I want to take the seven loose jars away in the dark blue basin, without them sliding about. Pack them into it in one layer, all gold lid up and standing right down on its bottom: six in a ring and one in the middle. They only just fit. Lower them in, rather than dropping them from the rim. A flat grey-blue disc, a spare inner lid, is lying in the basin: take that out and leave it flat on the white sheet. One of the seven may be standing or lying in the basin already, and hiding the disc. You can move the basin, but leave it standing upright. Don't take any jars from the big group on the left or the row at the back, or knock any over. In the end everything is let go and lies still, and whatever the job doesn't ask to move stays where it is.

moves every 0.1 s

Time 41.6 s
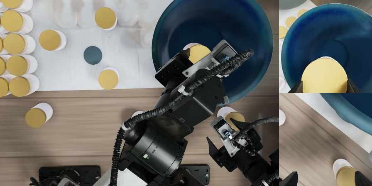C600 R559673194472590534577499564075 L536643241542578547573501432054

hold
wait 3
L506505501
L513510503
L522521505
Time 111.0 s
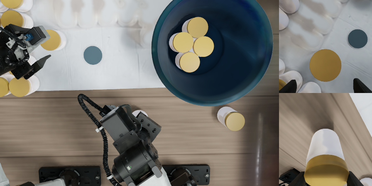C600 R508683192507600499560496580054 L442683250545584531555501416074

R525419506518500505490
R527421506519499504490
R530424507519498503490
R531426509520497502490
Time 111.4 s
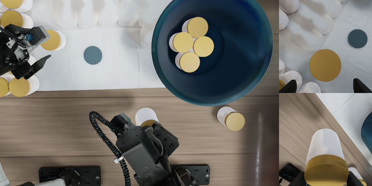C600 R513660197500598518563486577054 L442683250545584531555501416074

R535431515520498501490
R537434520520498500490
R539447523517498498490
R536459525513498497490
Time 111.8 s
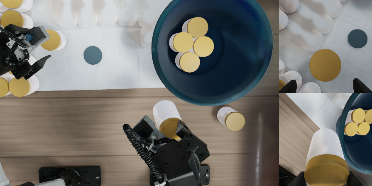C600 R524643203499594534566475571054 L442683250545584531555501416074

R533470526510497496490
R531481530506497495490
R531486532504497496490
R530488533503497496490
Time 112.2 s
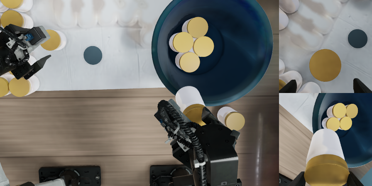C600 R536640213506594535567470568054 L442683250545584531555501416074

R529496531501497496490
R527503528499497497490
R526508526497497497490
R525512524496498498490
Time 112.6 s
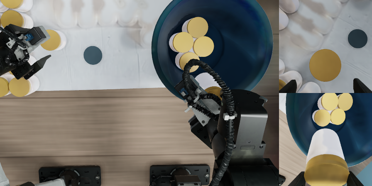C600 R546646221511596526567474569054 L442683250545584531555501416074

R523517522494498498490
R522518519494498498490
R516509515497498499490
R514507512498498499490
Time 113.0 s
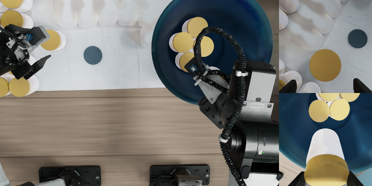C600 R552655225511598514568482571054 L442683250545584531555501416074

R513505509499498498490
R513507508498499498490
R512508508498499498490
R511506507498499498490
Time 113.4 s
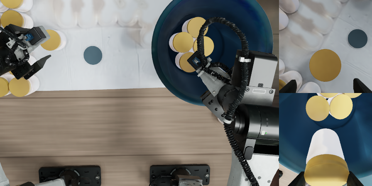C600 R554660226511599508568487572054 L442683250545584531555501416074

R510504506
R510502506500498498490
R509503505
R509505505499499498490
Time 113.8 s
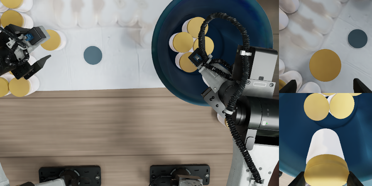C600 R555662227511599505568488572054 L442683250545584531555501416074

R509505505
R509505504499499498490
R509502504
R508500503
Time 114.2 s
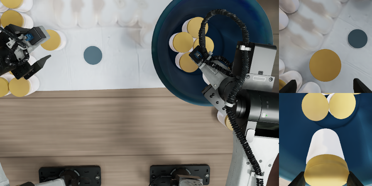C600 R556664227511599503569490572054 L442683250545584531555501416074

R507499503
R506498503501498498490
R506498502
R506498503501498498490
R506497503
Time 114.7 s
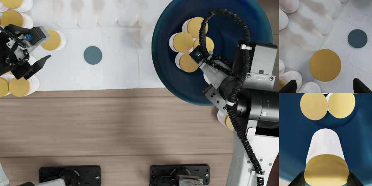C600 R557664227512599503568489573054 L442683250545584531555501416074

R504497502
R502497502
R500497502
R500497502
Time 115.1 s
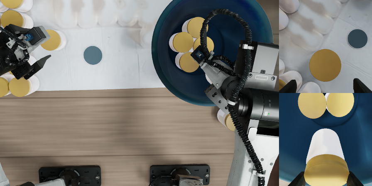C600 R557664228513599503567489573054 L442683250545584531555501416074

R500497502
R500498501
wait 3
R501504501499500501490
R502508503497499501490
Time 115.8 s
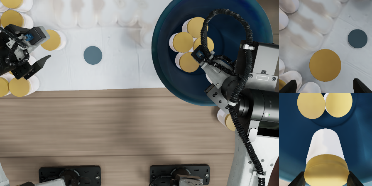C600 R558664228513599504567488573054 L442683250545584531555501416074

R503514504495499501490
R503517505494498501490
R501518505494498501490
R501517505494498501490
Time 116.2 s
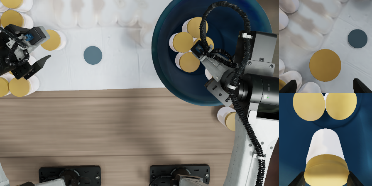C600 R559669230512599498566493575054 L442683250545584531555501416074

R499519505494498501490
R497521506494498502490
R495525505495498502490
R493528504496498501490
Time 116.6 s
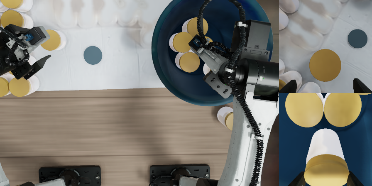C600 R559675232512599494565497576054 L442683250545584531555501416074

R492531502 L504506502
R491534500497499501490 L507510503500501500500
R491527500 L506510503
R491522501 L507511506
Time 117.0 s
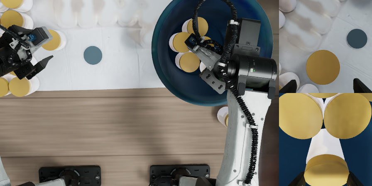C600 R558683233512599493565498576054 L443685249545584530554501416074

R492519501 L506513507
R492519498 L505515507
R492519497497500501490 L504515507
R492515496497501501490 L503512506
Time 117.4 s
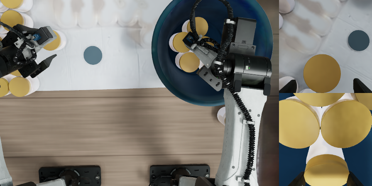C600 R558686235512599495564496577054 L445688250546584531554502416074

R492514496497501501490 L502512506
R492515496497501501490 L502514505
R492516495496501501490 L502516505
R492517496496501501490 L503518504
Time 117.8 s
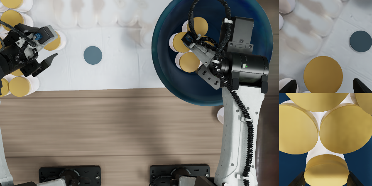C600 R557688235512599495564496577054 L445689251545583532554503416074

R492515495496501501490 L502516504
R493512495497501501490 L502514504
R493510495497501501490 L501512504
R493509495497501501490 L501512503
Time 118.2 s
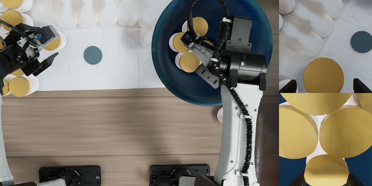C600 R557689235512599494564497577054 L445690251545583532554503416074

R493508495497501501490 L501513502
R493508495497501501490 L501513502
R494507495497501501490 L501511502
R495505496 L500507501
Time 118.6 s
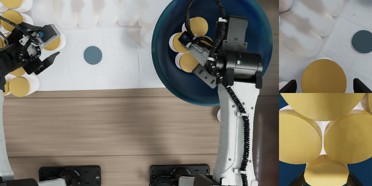C600 R556691235512599493564498577054 L445693251545584531554501416074

R498502497 L500502500
R499501497
R500500497
R500500498
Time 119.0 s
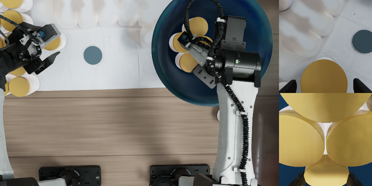C600 R556692234512599492564498576054 L445693251545584531554501416074

hold
hold
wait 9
R500499499500500501514 L500500500500500499468
R500499499500500501513 L500499500500500499468
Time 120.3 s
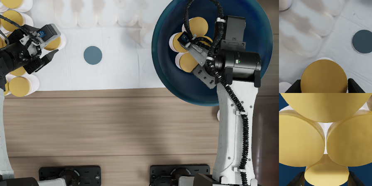C600 R556692234512599492564499576061 L445693252545584531554501416057

R500499499500500501509 L500499500500500499483
L500500500500500500490
L500500500500500500490
L500500500500500500490
R499491501 L501491499
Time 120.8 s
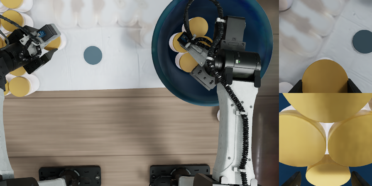C600 R555691234512599491565499576066 L445693252545584531554501416054

R499484501 L503482499
R502470503503504501500 L510468499501501499490
R505461503504508503500 L518454498502501498490
R507453499506514505509 L531440497504502497490
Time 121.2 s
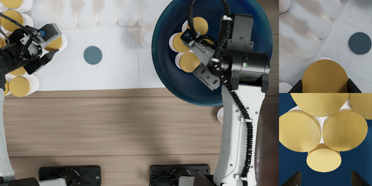C600 R556682236510599496566497575068 L448690251546584529554499416054

R509450495508519507509 L541430495506503495490
R509452487509521509505 L549425492507504494490
R507451483511521509500 L552425492507503493490
R506453480512519508500 L549434491506503492490
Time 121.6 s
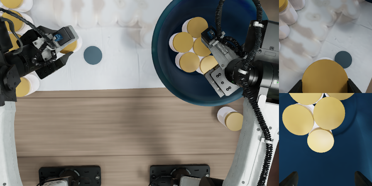C600 R560671234502600501580498561074 L462674250549582530550502413054

R505456480513516507500 L544442491505502492490
R504462480513515507500 L539447491505502492490
R505471478511514507500 L537448492505501493490
R506479475510514507500 L539446492507502493490
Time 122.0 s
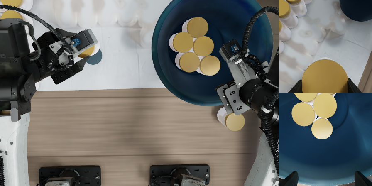C600 R562660227497599512588497548074 L473665248554579529548500412054

R507483475510513506500 L539444492507502492490
R508487475511513505500 L540444492508502492490
R509490477513512504500 L540445492508502492490
R510492479514512503500 L540446491508502492490
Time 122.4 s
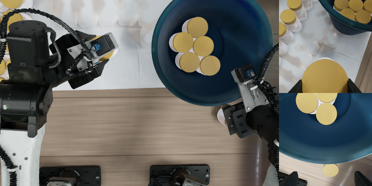C600 R564658215492598516593501537074 L485656247558576529545500411054

R512496483516512502500 L541447491508502492490
R513499485516512501500 L541448491508502492490
R513502486516511501500 L540449491508502492490
R513505489516511500500 L542452491508502493490
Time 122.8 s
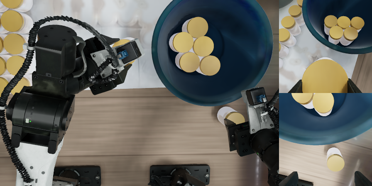C600 R567660205491597524597503524074 L499648245562573529542500409054

R513508490517511499500 L543456492509502493490
R513509492517510498500 L542461494508502494490
R515510493517510497500 L542469497509501495490
R516511495517509497500 L543472501510500495490
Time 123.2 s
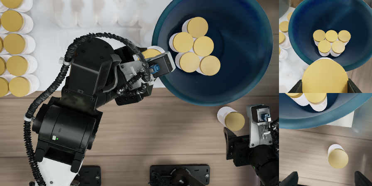C600 R569666198493594533599503512074 L512642240566571526538499407054

R516512496516509496500 L543480504510500495490
R516513497516508496500 L542489505510500497490
R516513498516507494500 L540499507510499498490
R516514498516507494500 L538509508509499499490
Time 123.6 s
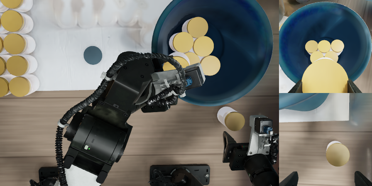C600 R572673192496591541600505500074 L525643236567570526534502406054

R515512500515505493500 L534521508507499501490
R516511502514504493500 L530523509507499501490
R516509504513503493500 L527523510508499502490
R514504507511502493500 L520512512508498500490
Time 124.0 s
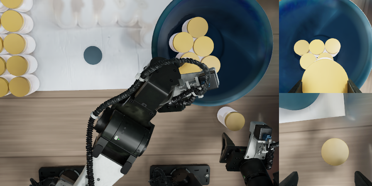C600 R573679188499589546600505492074 L533654233563574523532502405054

R512502508510501492500 L518509513508498499490
R512501509510500492500 L517507514508498499490
R511502507509501493500 L517508513508499499490
R511501506508501493500 L517508511507499499490
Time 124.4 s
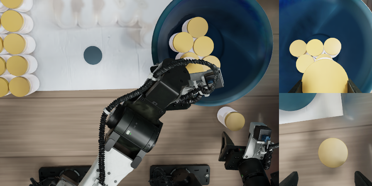C600 R574682188500587549599505490074 L536659233562575523532504405054

R511499507508500493500 L515506511507499499490
R510499507508500493500 L514502512507499498490
R510499507507500493500 L513500513507499498490
R509499507507499493500 L513500512507499498490
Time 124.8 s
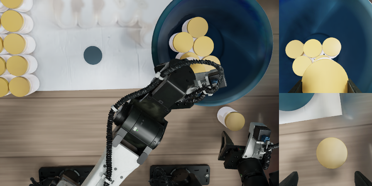C600 R575683188501587550599505489074 L538663232560576524531505405054

R510499507507500493500 L513501512506499498490
R510499507507500493500 L513501511506499498490
R509498507507500493500 L513500511506499498490
R509496507507499494500 L511497511506498497490
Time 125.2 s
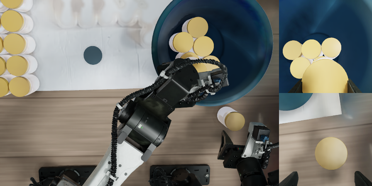C600 R575685188502586550599504489074 L539665232560577523531505405054

R509495507507499494500 L509495511506498497490
R509495507506499494500 L508494511506498497490
R508495508506499494500 L508493511506499497490
R508495507506499494500 L508493511506499497490
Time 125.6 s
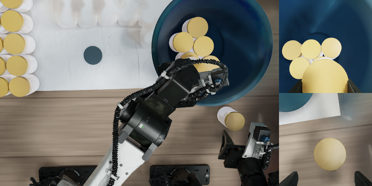C600 R576685188503585552599504488074 L540665233559577524531505405054

R507496506505499494500 L508493511506499497490
R506496505504499495500 L507493510506499497490
R504497504502500497500 L506494508505500498490
R503499502 L504495505503500498490
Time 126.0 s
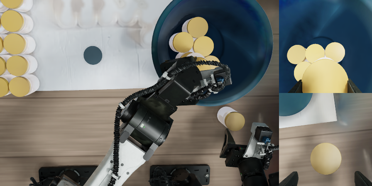C600 R577684190506583555599500489074 L541664235561575527532508406054

L502497503
L501498501
hold
hold
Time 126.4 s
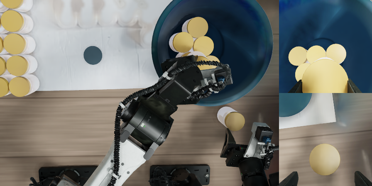C600 R578683190507583556599499489074 L542664235561574528532509406054

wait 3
L508499503
L516499506499499500490
L526498510
L531497511499497499490
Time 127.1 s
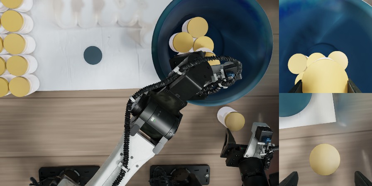C600 R578683190507583556599499489074 L548664238562573528532509406054

L531498510498497500490
L529501510497496501490
L527504510497496501490
L524507509497496502490
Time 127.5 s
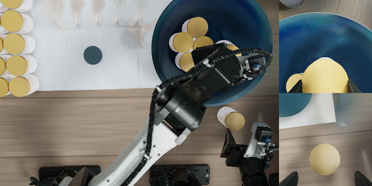C600 R578683190507583556599499489074 L560664243563571530534509406054

L519511506496496503490
L516512506496496503490
L508517502496496503490
L501521500496497504490
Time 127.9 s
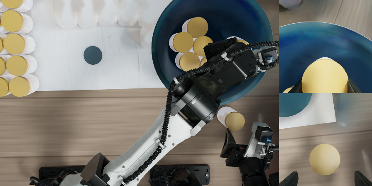C600 R578683190507583556599499489074 L567668245563572530536508407054

L497523499495497505490
L496528500495498506490
L495536501494498507490
L494539501494498507490
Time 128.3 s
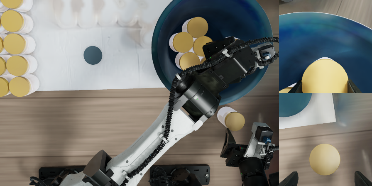C600 R578683190507583556599499489074 L567674245560575529537506407054

R498507502 L492539501493498508490
R497511505499499500500 L491538501493498508490
R499511505 L492530501494499507490
R504510508 L492524500495499506490
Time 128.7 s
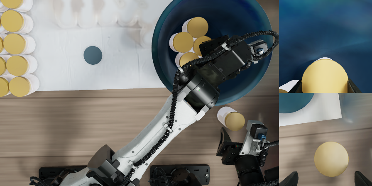C600 R575687190503584554599503490074 L566684245555580526538504407054

R508510509502500496500 L493517499496499504490
R507511510502500496500 L494513498497500503490
R508508510502500496500 L495513498497500503490
R509503509503500496500 L494513498497500503490
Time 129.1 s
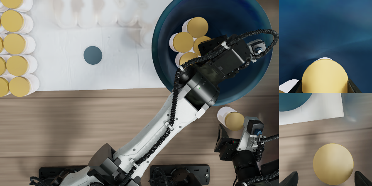C600 R575691191503585553599503490074 L566685245554580525538504407054

R509502508503500496500 L494516498496500503490
R508503507502500496500 L495518498496500503490
R507505507502500496500 L494521498496500504490
R507506507502500496500 L494523499496500504490
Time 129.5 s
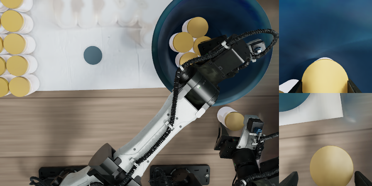C600 R575693191503584554599503489074 L566686246554581525538504407054

R507504506502500496500 L495522498496500504490
R507501506502500496500 L495520498496500503490
R507498506502500496500 L495517498496500503490
R506498506502500497500 L495515498497500502490
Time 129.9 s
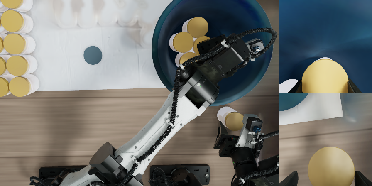C600 R576695192504584554599502489074 L566688246552582525538503408054

R506498505502500497500 L496513498497501502490
R506498505502499497500 L496512498497501502490
R505498504501499497500 L497508498
R503499503 L498504498
